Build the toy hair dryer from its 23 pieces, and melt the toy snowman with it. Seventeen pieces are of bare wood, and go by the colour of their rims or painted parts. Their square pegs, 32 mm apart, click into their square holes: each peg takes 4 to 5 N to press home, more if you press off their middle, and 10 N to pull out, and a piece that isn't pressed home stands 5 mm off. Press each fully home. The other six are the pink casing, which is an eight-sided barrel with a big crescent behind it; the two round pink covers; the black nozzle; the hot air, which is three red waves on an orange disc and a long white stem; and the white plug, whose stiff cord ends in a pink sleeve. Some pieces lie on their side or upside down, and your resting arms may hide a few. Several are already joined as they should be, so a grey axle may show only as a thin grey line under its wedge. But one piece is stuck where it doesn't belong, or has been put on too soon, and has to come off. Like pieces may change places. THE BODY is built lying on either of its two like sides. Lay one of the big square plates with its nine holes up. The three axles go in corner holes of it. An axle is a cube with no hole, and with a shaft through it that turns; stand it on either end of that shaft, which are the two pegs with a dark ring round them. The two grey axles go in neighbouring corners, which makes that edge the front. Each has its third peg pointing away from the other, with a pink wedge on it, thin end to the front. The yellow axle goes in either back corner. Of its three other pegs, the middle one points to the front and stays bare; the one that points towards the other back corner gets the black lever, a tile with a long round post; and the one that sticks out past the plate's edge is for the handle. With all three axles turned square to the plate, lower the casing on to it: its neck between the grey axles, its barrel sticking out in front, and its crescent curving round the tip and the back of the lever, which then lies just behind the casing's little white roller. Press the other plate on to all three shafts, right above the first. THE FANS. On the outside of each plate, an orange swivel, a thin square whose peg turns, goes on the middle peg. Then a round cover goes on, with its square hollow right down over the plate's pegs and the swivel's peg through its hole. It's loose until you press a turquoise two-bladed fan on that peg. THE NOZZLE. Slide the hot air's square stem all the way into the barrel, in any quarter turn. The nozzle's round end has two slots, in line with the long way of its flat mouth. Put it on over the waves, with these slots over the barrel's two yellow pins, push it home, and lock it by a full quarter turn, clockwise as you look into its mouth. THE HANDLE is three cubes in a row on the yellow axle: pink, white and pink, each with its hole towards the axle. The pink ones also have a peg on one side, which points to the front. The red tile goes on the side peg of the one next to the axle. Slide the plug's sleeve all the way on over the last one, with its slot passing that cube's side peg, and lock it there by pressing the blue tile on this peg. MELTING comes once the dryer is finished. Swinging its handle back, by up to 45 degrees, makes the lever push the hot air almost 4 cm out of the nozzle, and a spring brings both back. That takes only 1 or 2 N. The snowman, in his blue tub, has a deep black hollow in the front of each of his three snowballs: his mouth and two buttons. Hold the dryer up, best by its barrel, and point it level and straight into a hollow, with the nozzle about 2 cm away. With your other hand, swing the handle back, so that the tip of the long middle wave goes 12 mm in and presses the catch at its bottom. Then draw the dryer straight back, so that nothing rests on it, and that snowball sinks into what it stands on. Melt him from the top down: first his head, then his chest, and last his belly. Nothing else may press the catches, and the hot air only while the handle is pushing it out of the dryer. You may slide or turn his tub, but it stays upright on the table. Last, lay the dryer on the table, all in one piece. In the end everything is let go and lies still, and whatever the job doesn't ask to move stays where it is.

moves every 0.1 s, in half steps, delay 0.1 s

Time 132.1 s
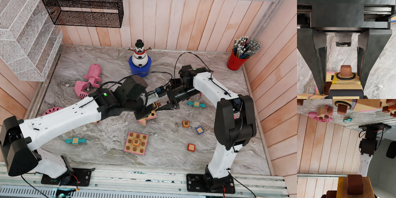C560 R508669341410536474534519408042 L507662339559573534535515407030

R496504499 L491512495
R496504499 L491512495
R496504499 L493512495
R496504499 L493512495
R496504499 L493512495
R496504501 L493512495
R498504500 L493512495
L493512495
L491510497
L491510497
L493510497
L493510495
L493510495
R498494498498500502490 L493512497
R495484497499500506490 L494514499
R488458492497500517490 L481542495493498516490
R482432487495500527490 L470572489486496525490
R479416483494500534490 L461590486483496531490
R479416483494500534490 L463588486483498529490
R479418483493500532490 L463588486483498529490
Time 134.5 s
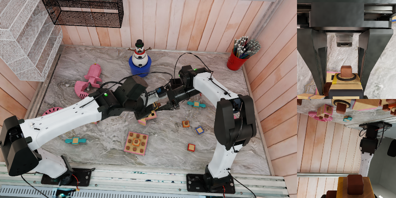C560 R508669341410535474533517407042 L507662339559573534534515407031

R479418485495498531490 L465584486483496529490
R479418485495500531490 L463584486483496529490
R480420487495500531490 L463582486482496527490
R480420487495500531490 L463582486482496527490
R480420487497500531490 L463580486482496527490
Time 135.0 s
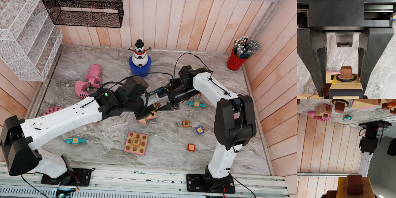C560 R508669340410535474533517407042 L507663339558574534534516407031

R480420487497500531490 L463580486482496527490
R480420487498500533490 L463580486482496527490
R480420487500498533490 L463580486482496527490
R480420487500498533490 L463580486482496527490
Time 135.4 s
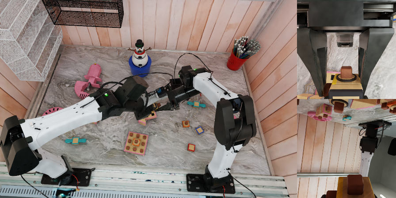C560 R508669340410535474533516407042 L507663339558574534534516407031

R480420487500500533490 L463580486482496527490
R480420489500500533490 L463580486482496527490
R480420489500500533490 L463580486482496527490
R500500500500500500490 L500500500500500500490
hold
L498504498
L498506498
R498496498 L496506501
R498496498 L496506503
R498496498500500502514 L496506501
R498496498500500502514 L496506503
R498496498502500502511 L496504503
L499502504
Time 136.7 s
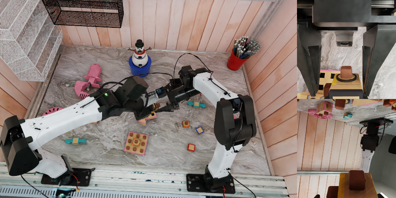C560 R507668341409532474532516407055 L506663338557575533534515407031

R501504496 L499500504
R502502498 L499500504
R508500499 L490502502
R514496502 L480506499
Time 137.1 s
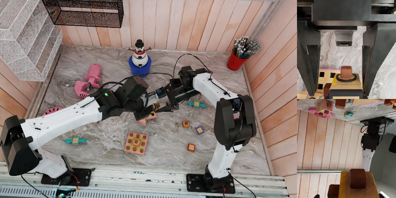C560 R507668341409532474532516407055 L506664338557575533534515407031

R521492502505496493500 L460514493498496498490
R523490504509494494500 L443508490497494494490
R519488505523486490500 L445490489484484489490
R515490495534478486500 L458476491471476483490
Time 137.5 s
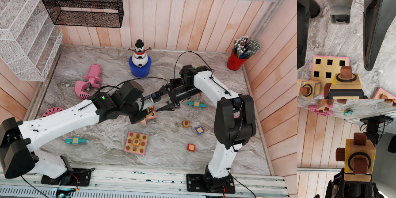C560 R508665341409532474533519408055 L499670336553579532536513408031

R508484488553466481514 L463478486450462478490
R507482484569456476514 L456484479431452477490
R507478481582446472507 L453478474418444474490
R506476479590442468500 L452472472412438471490
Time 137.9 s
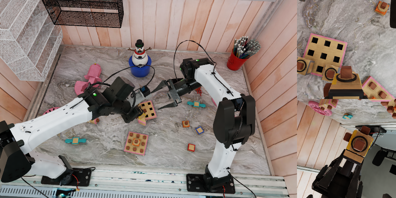C560 R508659342415544471548543424068 L490670336552583521558485420030

R510476478594440468500 L454472467407436469490
R517472479598440467500 L457474465405436470490
R519466482602438468500 L473474474404436474490
R520462486604438468500 L489472484402438474490
